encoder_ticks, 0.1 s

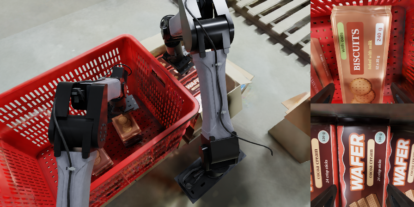R joints -25 139 89 -33 16 62, 390 -426 227, -1 -29 -96, -100 -3 2, 81. L joints -40 155 107 -34 -4 -33, 386 -109 163, 14 -1 -99, -13 -99 0, 91. Camera -6 2 911, 40 -30 -87, -60 -80 0
1769,3624,3060,1674,2228,2755,81,1591,3811,3260,1658,1999,1668,91

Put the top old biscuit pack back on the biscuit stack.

1768,3619,3044,1684,2226,2758,80,1591,3824,3265,1667,1999,1667,92
